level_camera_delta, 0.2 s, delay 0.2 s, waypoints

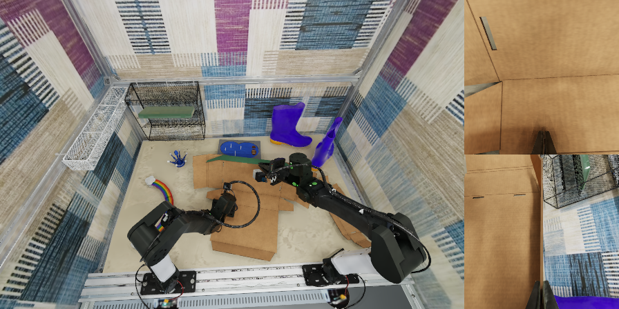R 118 661 484, -68 35 65, 7 -85 52, 2. L -29 859 419, 18 66 73, 97 -1 -23, 0. Camera 878, -1 77 63, 100 1 0

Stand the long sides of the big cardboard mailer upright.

R491488461524502498498 L495509498499498502500
